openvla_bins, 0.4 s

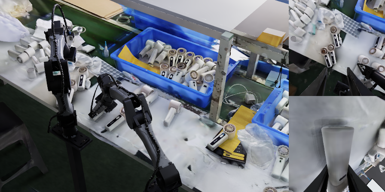R -214 64 1934, -30 42 86, -73 -68 8, 40. L -373 -179 1867, 11 37 92, 98 14 -17, 47. Camera 1313, 0 -77 -64

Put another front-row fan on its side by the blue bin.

136 105 98 103 144 170 73 128 128 128 128 128 128 126
